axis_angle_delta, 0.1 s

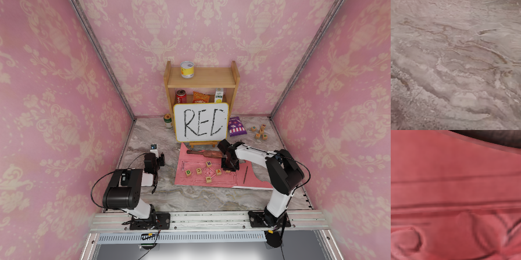R 268 -132 27, -1 0 -100, -16 -99 1, 28. L 368 312 59, 87 5 -48, 5 -100 -2, 55. Camera -92 69 894, 62 0 -79, -1 -100 -1

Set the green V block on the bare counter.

right position: -0.4 -0.3 0.3; rotation: -0.52 0.85 0.09 1.1; gripper: 1.2
left position: -6.5 -2.8 -1.2; rotation: -0.10 0.92 0.38 20.5; gripper: 5.4
